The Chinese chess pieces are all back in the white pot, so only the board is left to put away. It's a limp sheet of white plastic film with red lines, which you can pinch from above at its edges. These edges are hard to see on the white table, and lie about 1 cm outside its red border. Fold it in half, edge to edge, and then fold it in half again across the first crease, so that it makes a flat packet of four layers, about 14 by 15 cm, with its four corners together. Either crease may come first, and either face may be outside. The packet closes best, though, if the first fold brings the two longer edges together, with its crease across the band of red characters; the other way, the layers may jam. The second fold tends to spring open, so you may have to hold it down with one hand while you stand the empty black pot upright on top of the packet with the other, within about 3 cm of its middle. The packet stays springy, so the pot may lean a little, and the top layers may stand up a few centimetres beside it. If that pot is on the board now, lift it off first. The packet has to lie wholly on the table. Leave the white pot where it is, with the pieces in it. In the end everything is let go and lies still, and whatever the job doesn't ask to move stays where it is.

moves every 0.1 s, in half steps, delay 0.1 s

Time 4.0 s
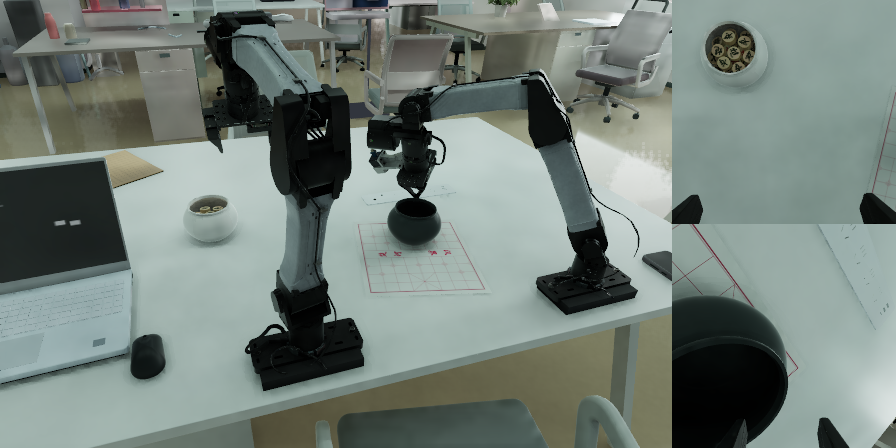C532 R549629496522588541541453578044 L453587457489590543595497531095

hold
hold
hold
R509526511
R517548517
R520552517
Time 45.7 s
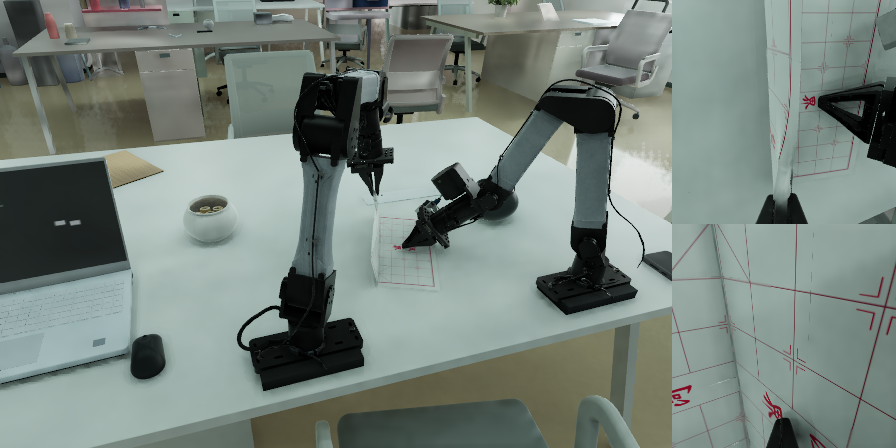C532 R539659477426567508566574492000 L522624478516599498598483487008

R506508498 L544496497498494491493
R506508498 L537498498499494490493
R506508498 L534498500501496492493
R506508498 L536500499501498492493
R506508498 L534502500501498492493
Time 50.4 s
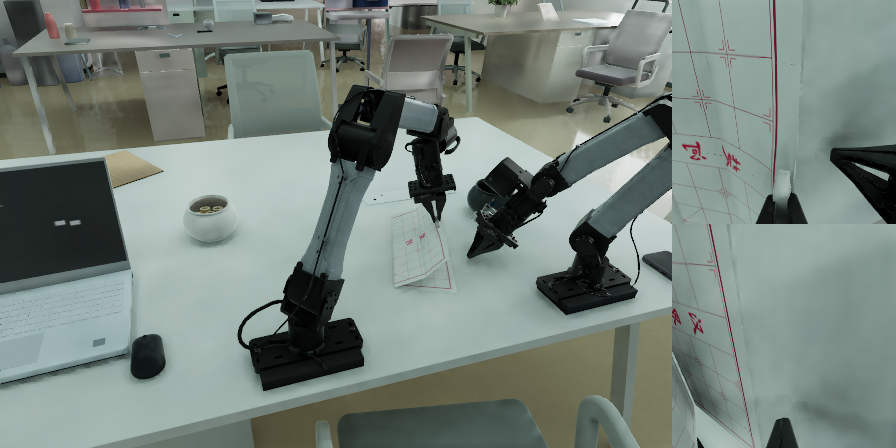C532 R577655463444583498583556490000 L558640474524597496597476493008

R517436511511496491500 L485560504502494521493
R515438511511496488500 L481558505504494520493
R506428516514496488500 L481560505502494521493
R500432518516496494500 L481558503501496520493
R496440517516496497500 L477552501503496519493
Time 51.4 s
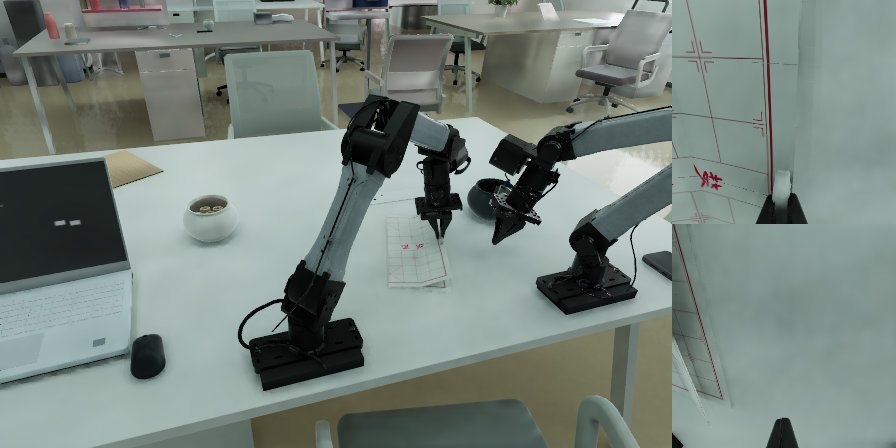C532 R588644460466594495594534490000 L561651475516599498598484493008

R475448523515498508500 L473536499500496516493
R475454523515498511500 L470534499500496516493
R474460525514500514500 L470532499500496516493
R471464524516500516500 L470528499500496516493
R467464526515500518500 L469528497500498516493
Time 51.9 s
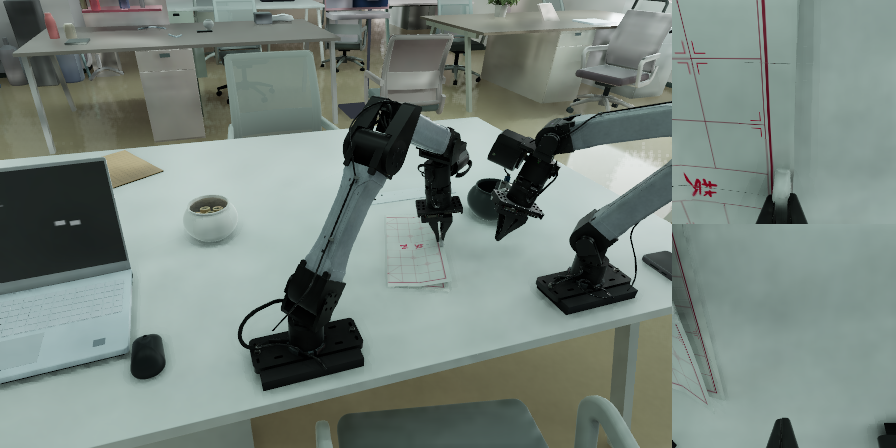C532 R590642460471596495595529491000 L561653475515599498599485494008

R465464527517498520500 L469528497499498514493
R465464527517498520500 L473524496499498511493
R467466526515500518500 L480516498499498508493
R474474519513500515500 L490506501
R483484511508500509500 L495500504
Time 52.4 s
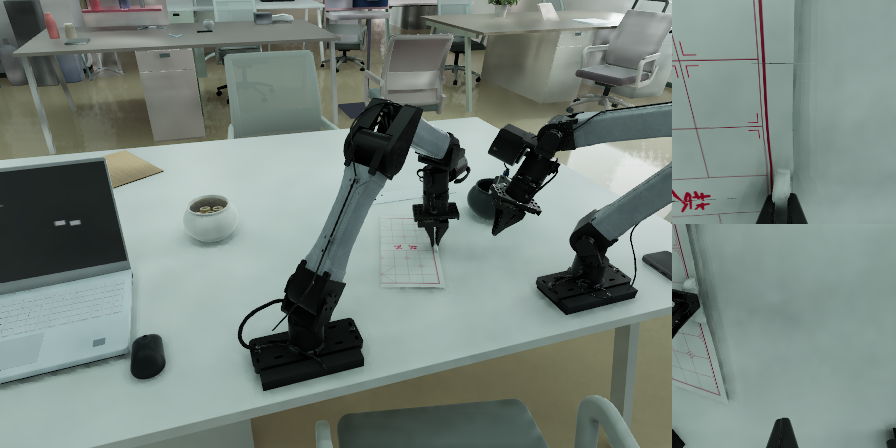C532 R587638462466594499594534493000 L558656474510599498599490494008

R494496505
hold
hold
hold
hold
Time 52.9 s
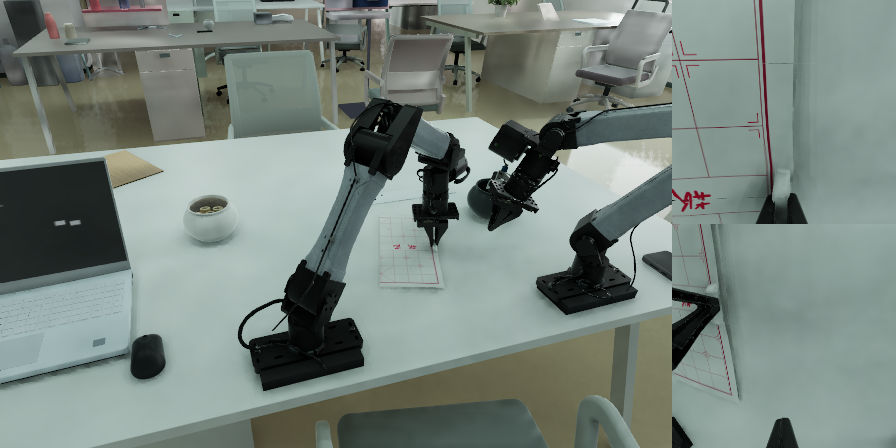C532 R585637463463593502593537494000 L558656475509600499599491494008

R517484517500490497514 L502500499500500500517
R531466537503478495514 L502502499500500500517
R541452546503470495511 L502504499500500500514
R548448551502456490515 L502478499
R556450547500444487515 L502454499
R544460549500438484514 L497440497503506503500
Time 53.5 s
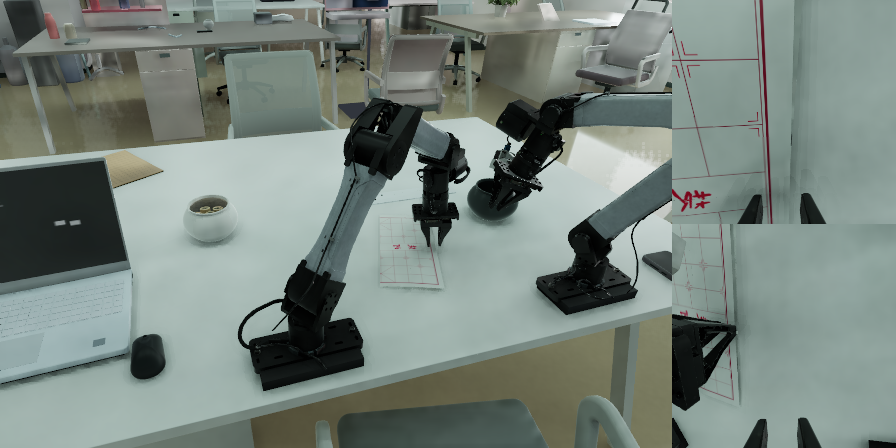C532 R590628475465593505594535504023 L558656474509600498599491494024

R527470545498434486507 L497430497508512504500
R508484538498432486500 L489444491515526508500
R498494541498434488500 L484452487522538513500
R488500544500438487500 L484454484526546515495
R483504551502440487500 L484460484528550515495
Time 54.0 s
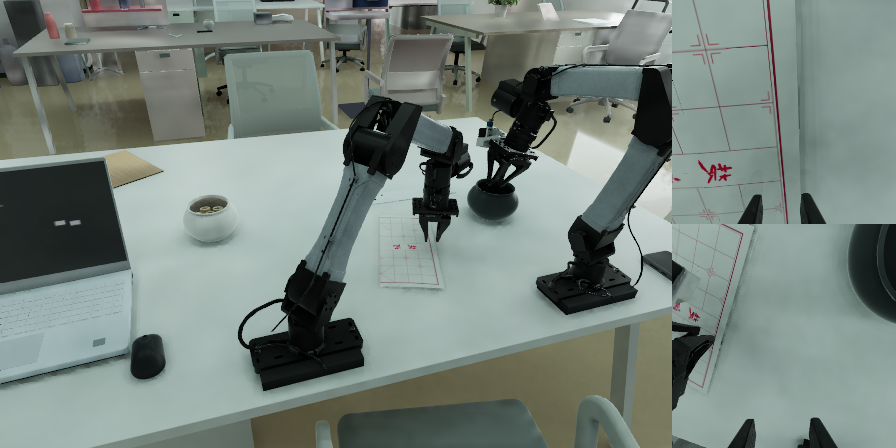C532 R592621490472596498589527537034 L556652473502600501599498485023

R480508554502442487500 L485466492530552517495
R477510553502444487500 L485468494531552515500
R473514549501444486500 L489466499533552514500
R469518541501444486500 L489466499533552514500
R462524532500442484500 L491464502534552513500
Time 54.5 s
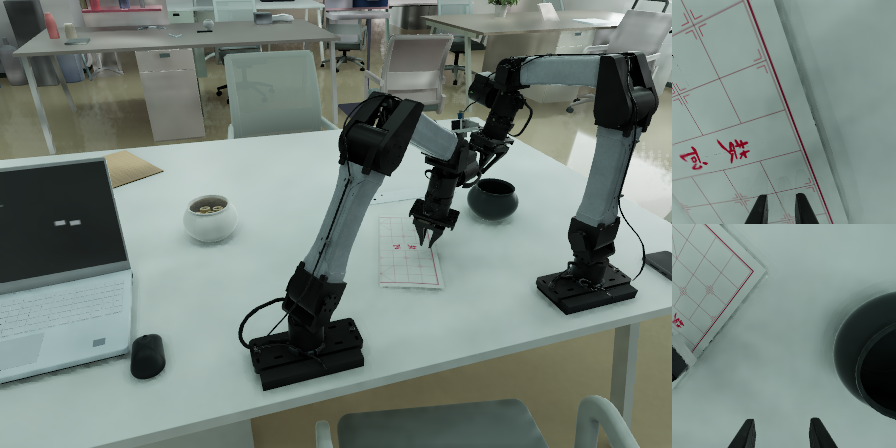C532 R585622505479598497574518565034 L551652467492599513589513457018

R459530529500444484500 L493464504536552514500
R451538523500448484500 L494466505533550514494
R443546516498452486500 L496466508532546513494
R451546510497460487500 L501466510528538508500
R447550503497464487500 L501466510526536507500
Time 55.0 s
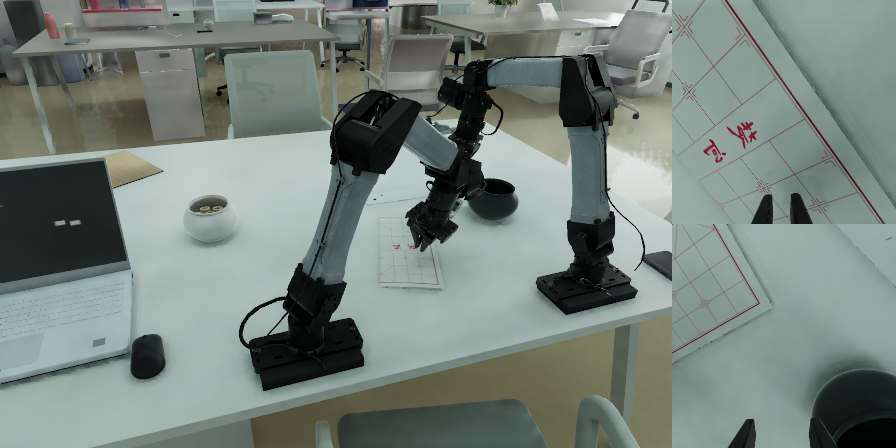C532 R573626513487599497551509586034 L547652464486595528571529436012

R445554500498466488500 L502464509526536507500
R439556496498466488500 L502466506526536507500
R434560496498464488500 L502466506526536507500
R433562499499464490500 L502466506526536507500
R435562497499466490500 L502466506526536507500
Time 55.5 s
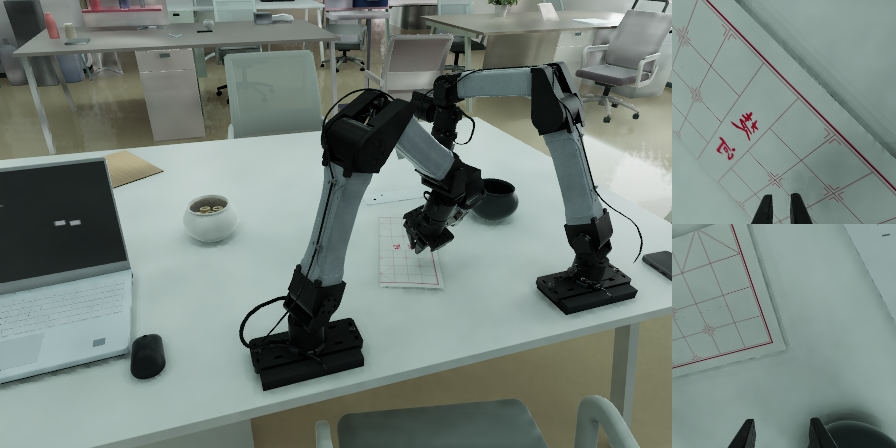C532 R560635514494600498532504595034 L544652462486591539554540426012

R438562497499466490500 L505466506526534507500
R444558495498470488500 L508466506525532505500
R454554495498472488500 L509466508524530503500
R465550493497476490500 L508466509520526502500
R482542491495482488500 L509466511518520500500
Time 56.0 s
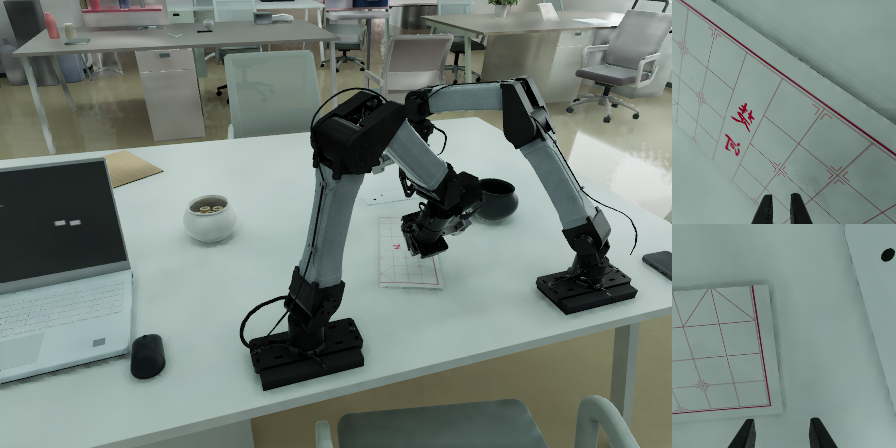C532 R545643516496600502513499599034 L542652460488586549536550421012

R497532490494488490500 L508468506521526503495
R507524489492494491500 L504470499526536507495
R514522486491496492500 L506470500522530505500
R514522486491496492500 L508466504524532503500
R513522484491496492500 L513464510525532502500
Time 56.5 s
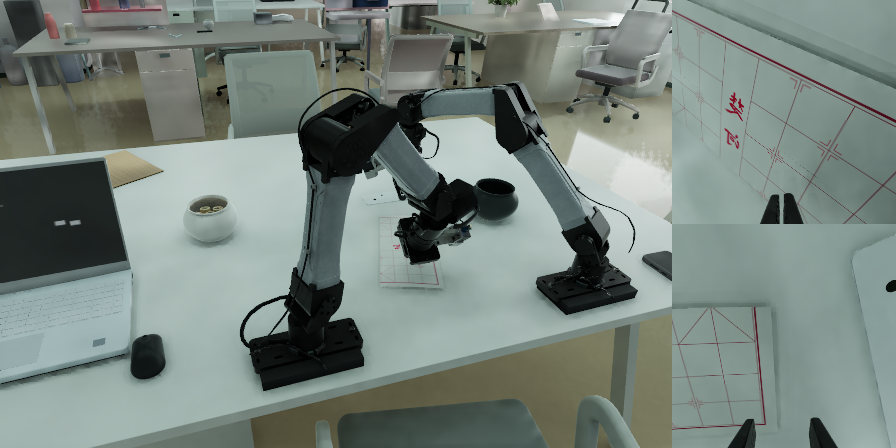C532 R542645516497600503508497600034 L540652458491582556520557420004

R513522484491496492500 L509468505524532503500
R514522486491498492500 L508468504525534505496
R512520487491498492500 L511466507527534504500
R509516489493500495500 L511466504527534504500
R505508493 L516464507521524500500
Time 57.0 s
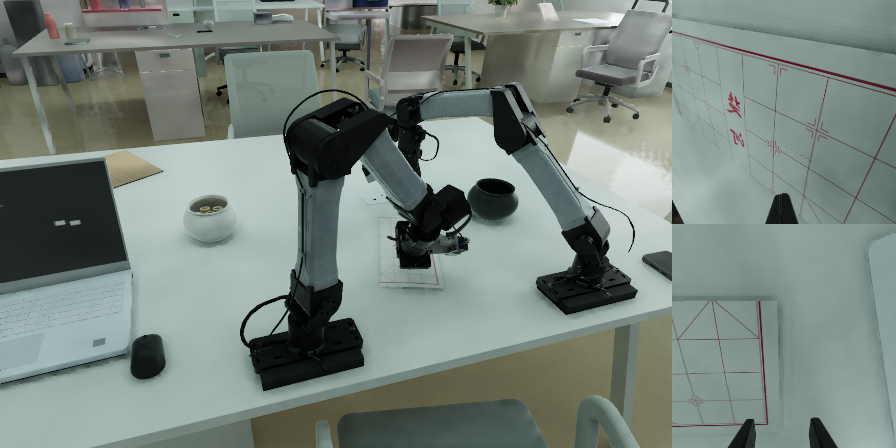C532 R544647515500600501507499600034 L537652456496577564500564423000

L522464513517516496500
L523466515515510493500
L519468513512506493500
L515472508509504492500
L514472507509502492500
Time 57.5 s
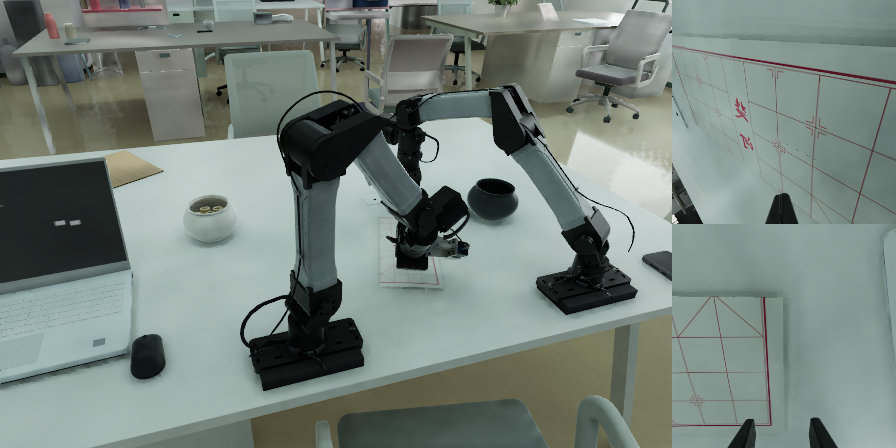C532 R544648514501600500506500600034 L538651457500574567493567426000

L514476507508502494500
L509484505506502495500
L505494503
L501496502
L500500500
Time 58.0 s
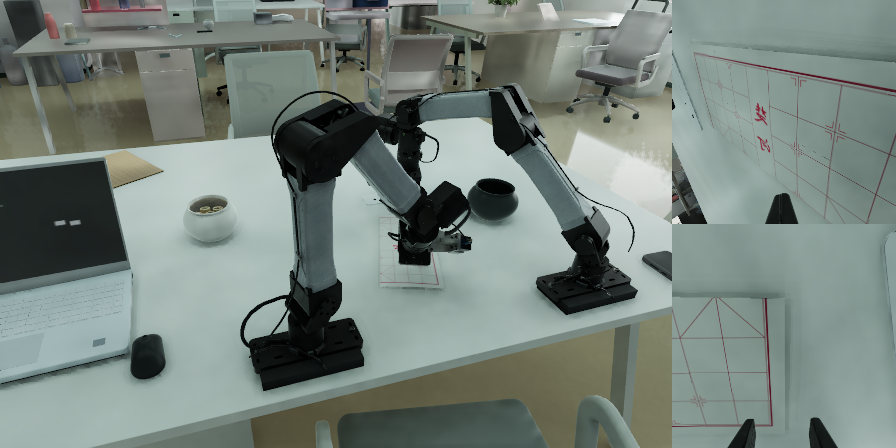C532 R544648514501600499506501600034 L540648458503571570494570429000

hold
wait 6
R502518499 L504518507
R503532497 L504534515
R506540498 L505544519
R497530505 L503548513
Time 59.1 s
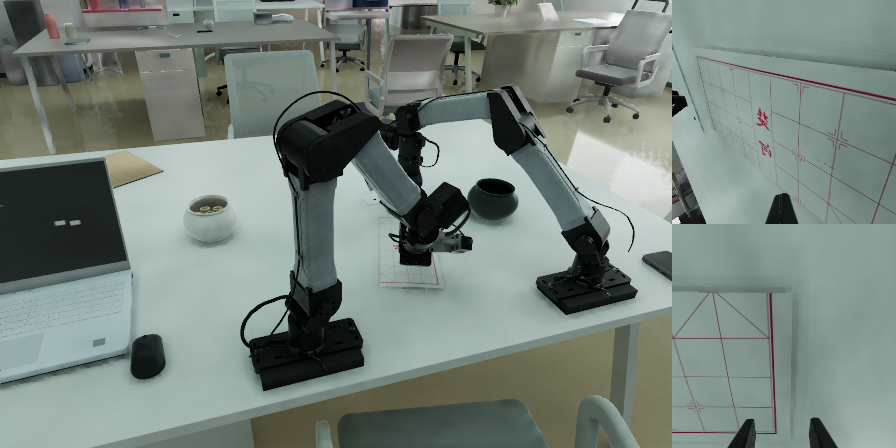C532 R546652513503600497506503600034 L541650459504571571494571430000

R488520510505500506500 L502540512
R485512513506500508500 L502530509
R488512510505500506500 L501528507
R492516506 L500528506
R494514505 L498528504
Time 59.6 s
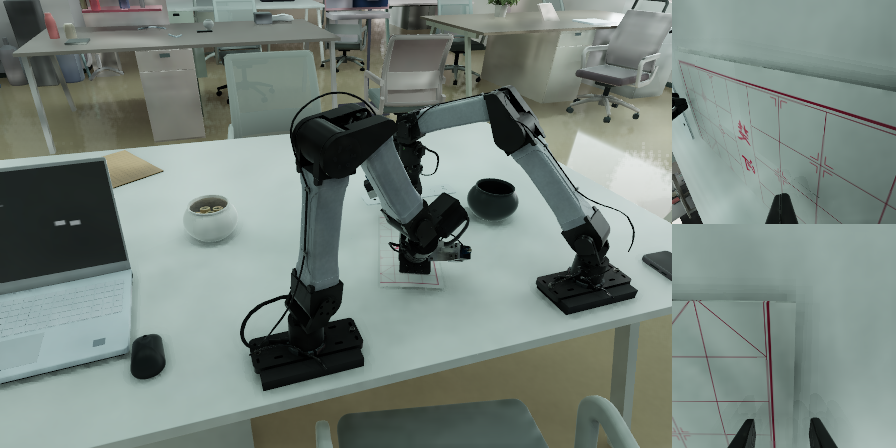C532 R545657513502600498506502600034 L541655460504570571494571430000

R494516505 L497530505
R494518505 L495530504
R495514504501500502466 L495526504
R495510504501500502466 L497520503
R497510503501500502486 L497516503
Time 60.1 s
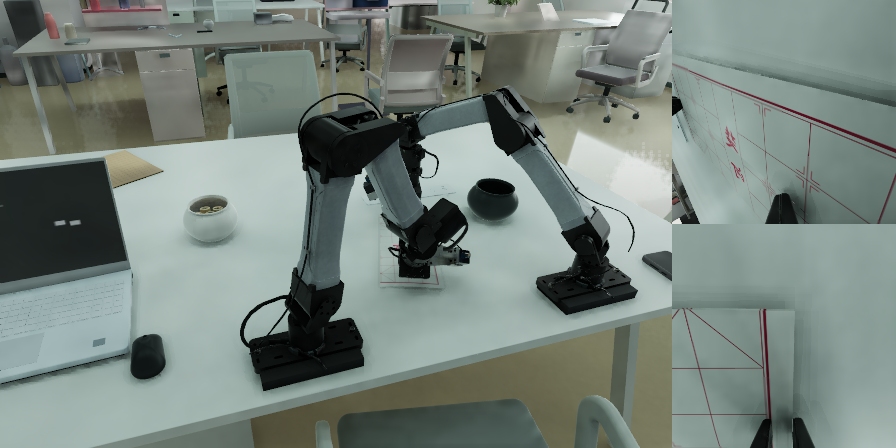C532 R545659513501600499507501600011 L541658460504570571494571430000

R497510503503498500492 L494516502
R497510503502498499492 L494516502
R500510503502500499492 L494516502494498502500
R503510503 L494516500
R503510503 L494512500
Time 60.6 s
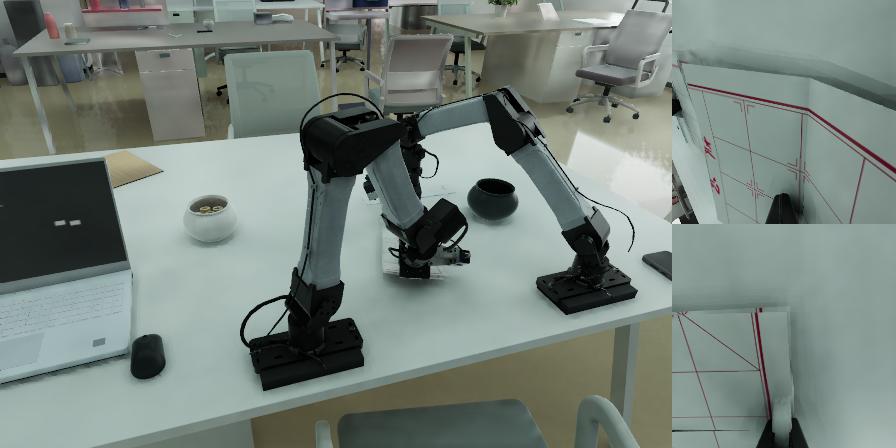C532 R545659513501600499507501600009 L541658460505570571494571430000

R501510502 L494510500
R501510502 L496510498
R501510502 L496510498
R501510502 L496510498
R501510502 L496510498
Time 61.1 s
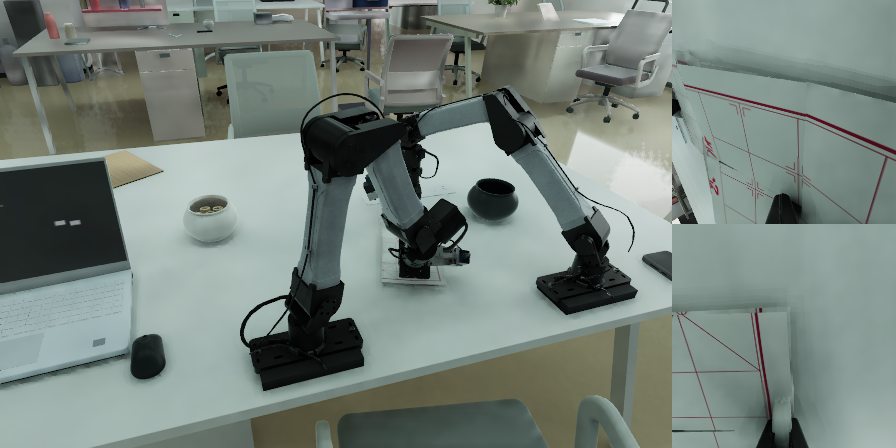C532 R545659513501600499507501600009 L541658460505570571494571430000

R501510502 L494510500
R501510502 L494510500
R501508502 L496510498
R501508502 L494510500
R501480502498500501492 L496508498
R500450500498500504492 L494510500
R498420494498500507492 L496508498
R496396485498498510492 L496508498
R498394479496498511492 L496508498
R497384466496498514492 L497506497
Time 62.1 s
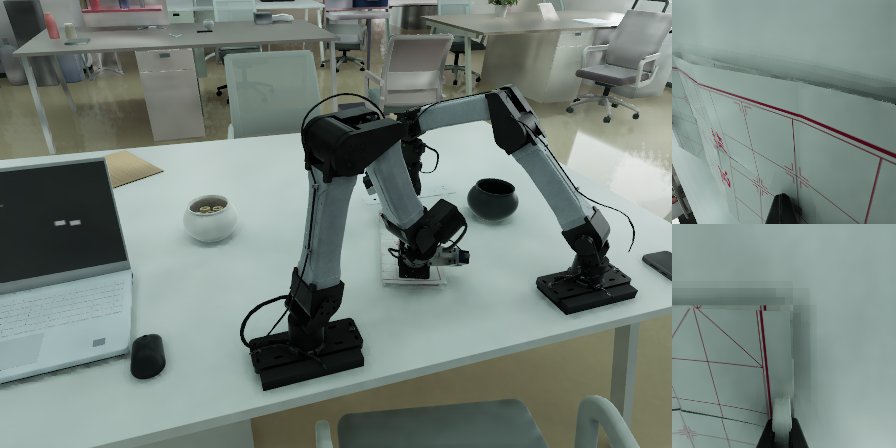C532 R544654513500600499507501600009 L541659460504570571495571430000

R498378457497498515492 L497506497
R498384457499498514492 L496506495
R496386449499498514492 L496504495
R494392437497498515492 L496504495
R491400437497500515492 L496504495
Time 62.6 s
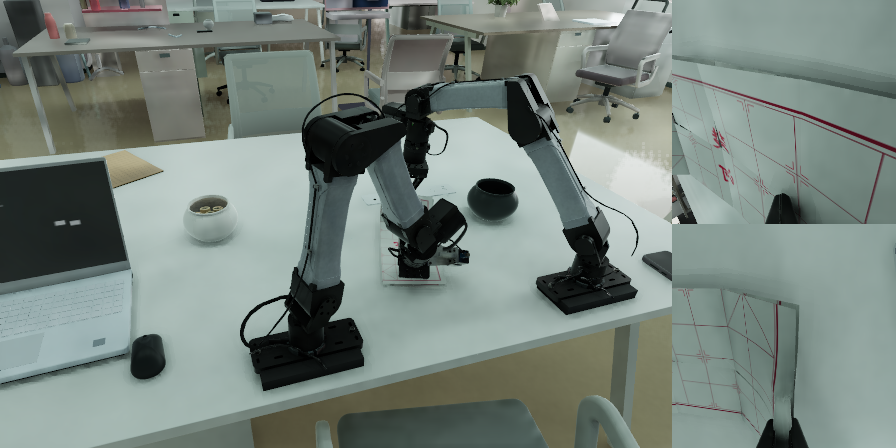C532 R545639507494600496506504600009 L541659461504570571495571430000

R491406427496500517492 L496504495
R490414417493502516492 L496506495
R489424415490502516492 L498506494
R485434405484502516492 L498506494
R483444396480502514492 L498506494
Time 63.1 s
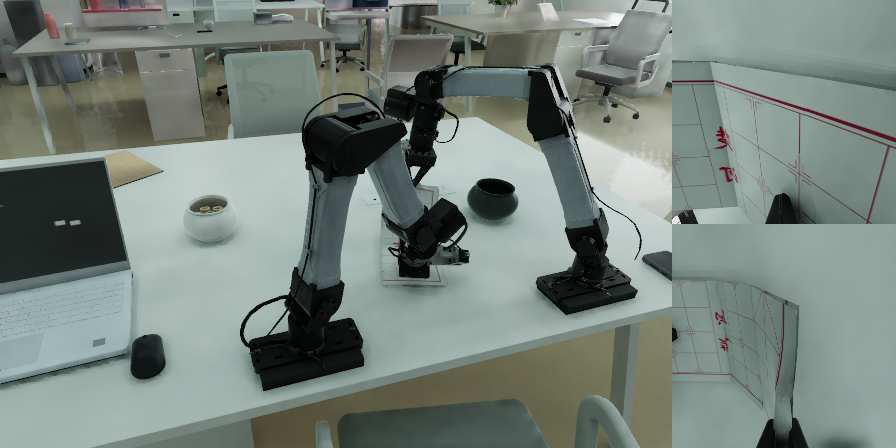C532 R545626496491600497503504600009 L541658461503570571495571430000

R482452395478504514492 L498506494
R480464386475504513492 L498506494
R479476379472504513492 L498508494
R478478396476502512492 L498508494
R480478405482502510492 L498508494
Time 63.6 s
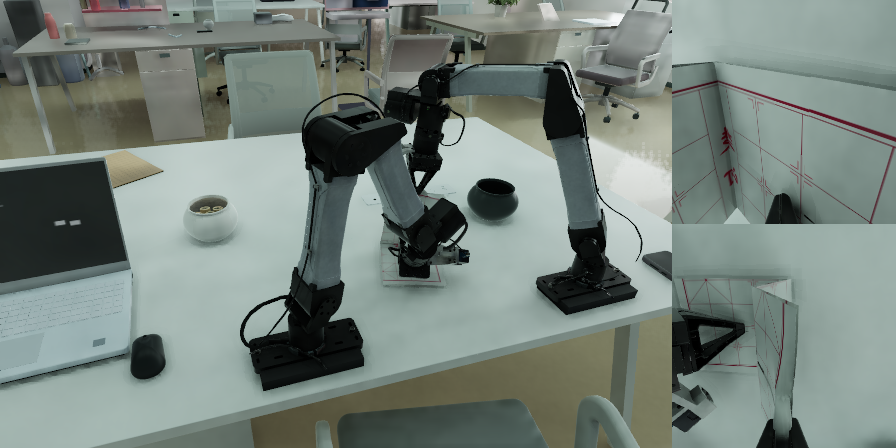C532 R544623478491599487503514599009 L541658461503570571495571430000

R481480409484504506492 L498508494
R484482428488502507492 L498508494
R486486436490502506492 L496498464
R486490446494504505492 L494488437
R487490453497504505492 L489482425
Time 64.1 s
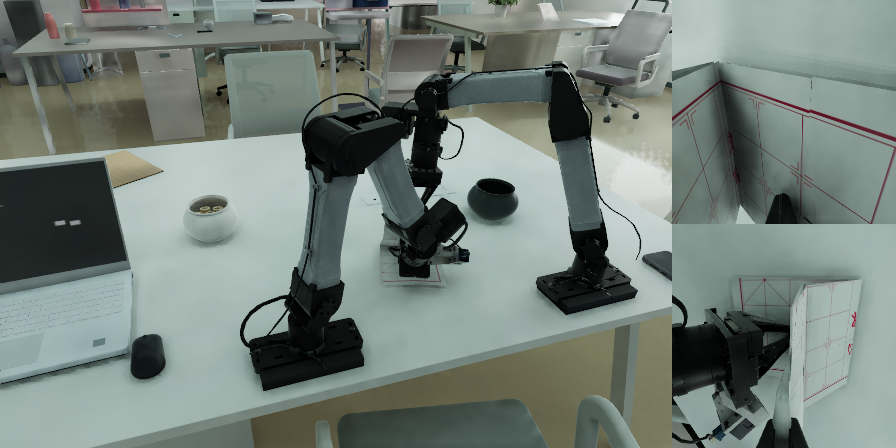C532 R543626463494597478504522598009 L541658460503570571496571430000

R489494449497504505492 L489480410
R489498447497504503492 L486478409
R491504445 L486474409
R491496458498504504492 L483476430506496498500
R491504458498504504492 L482474432506494498500
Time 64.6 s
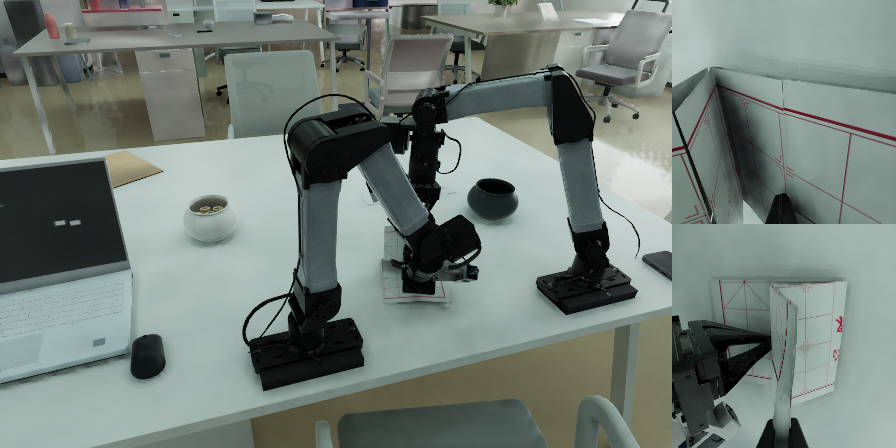C532 R541631453497597477504524597009 L541657443504574568491568427000

R489508459498504504492 L480474430506492498500
R491520452 L483470418506494498500
R492512457 L486470436506492495500
R492514462500504503492 L488462439505490493500
R489516468503504503492 L491456437501490492500
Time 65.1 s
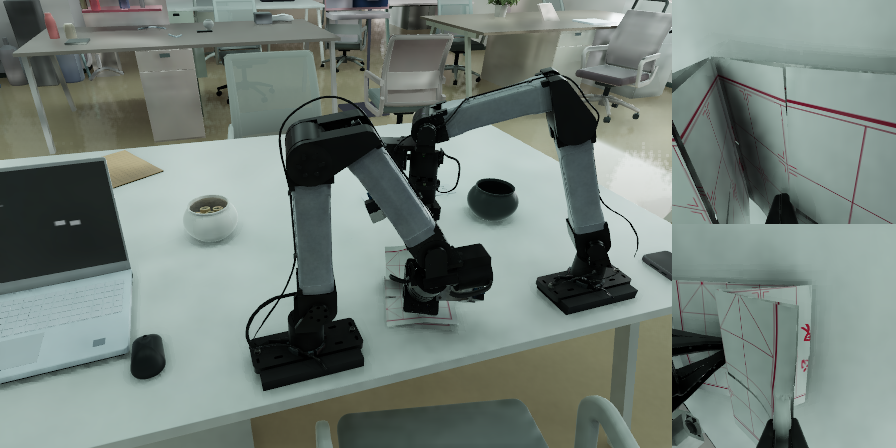C532 R541637445499597476505524597009 L539655427503575566489566426000

R490524467 L494450424498494491500
R490520472 L495456441498494491500
R490520482504502502492 L493454448496494493500
R490518488506502500492 L491452455493494495500
R493522488507502499492 L494450455492496494500
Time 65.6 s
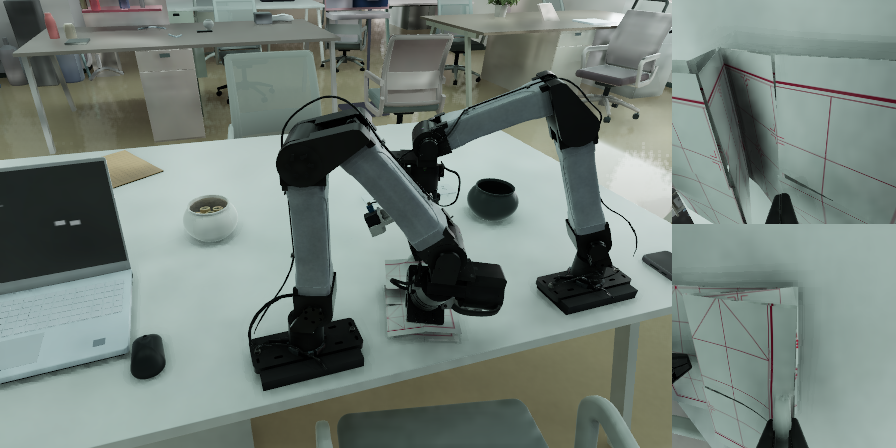C532 R541642440500597477506523597009 L538650415501577564491564424000

R493526488507502499492 L498452460491498492500
R495526491 L494458468494498492500
R495526494 L496460477495500494500
R493526495 L499462483495500494500
R493524495 L502462487495500494500
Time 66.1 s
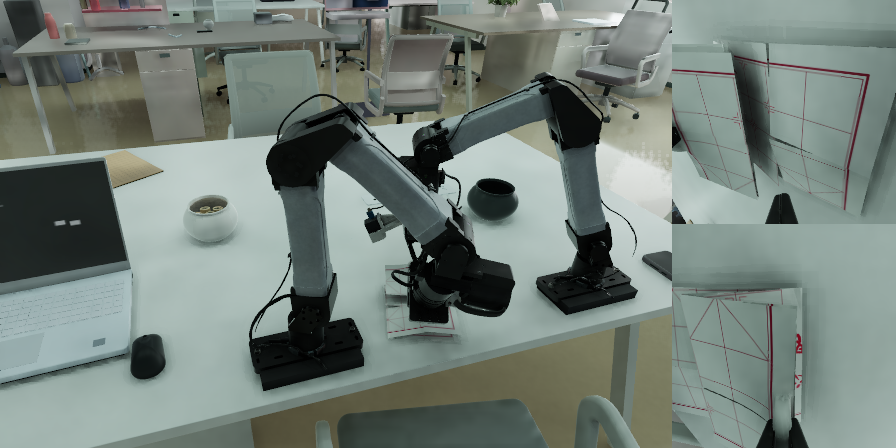C532 R541644438500598479507521597009 L537645409500580560493559420000

R493524495504500499492 L504462489495502494500
R493526495 L504464489495502494500
R493528495 L504464489496504493500
R493528495 L504468492498504494500
R493526495 L505474493499504493500
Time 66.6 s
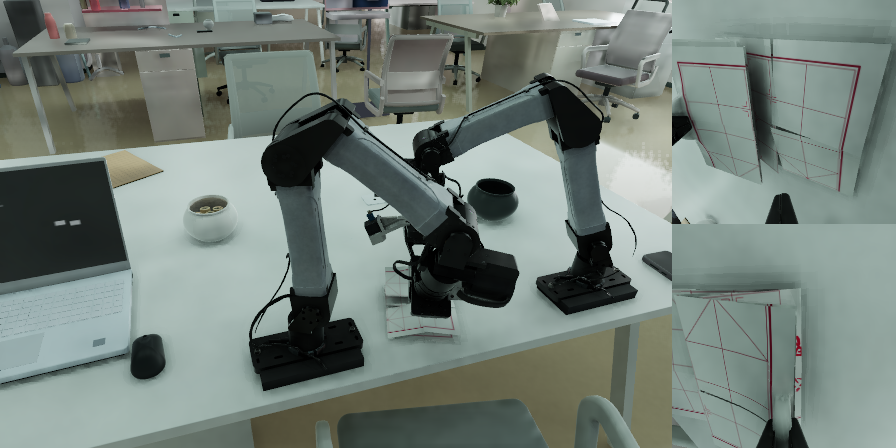C532 R541645438500598480507520598009 L537641407498583556494556417000

R493524495 L506478495501504492500
R493522495 L507480496501504492500
R492522496 L509480498502504490500
R493522498 L509480498502504490500
R495520497 L509482498502504493500
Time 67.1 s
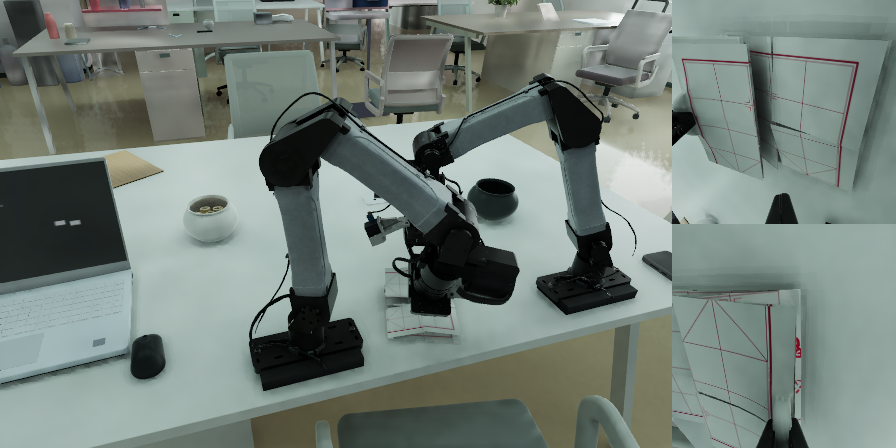C532 R541646438500598480507520598009 L537641407499583555494555417000

R495520497 L507486499503504495500
R495520497 L504492502
R495518497 L501496504
R495518497 L500498506
R495516497
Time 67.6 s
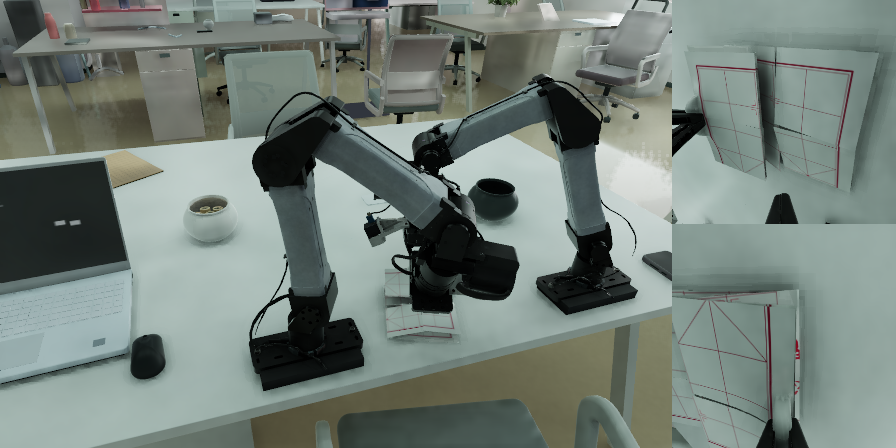C532 R541646438500598480507520598009 L538638407502583555494556417000

R495516497
R495516497
R495516497
R493514495
R495514494
